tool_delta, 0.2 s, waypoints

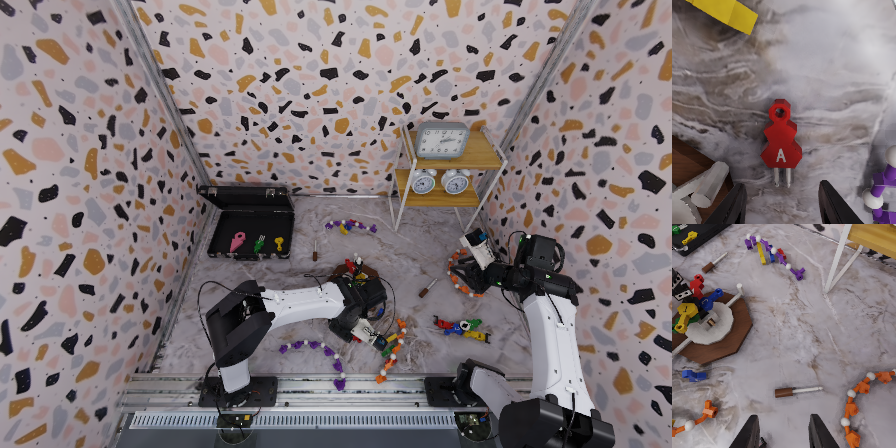R 344 641 388, -45 65 61, 80 0 59, 29. L 57 825 283, 9 100 5, -59 9 -80, 47. Camera 879, 2 77 64, 100 -2 0

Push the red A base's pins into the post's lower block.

R500499500500500501501 L498496492493496499501
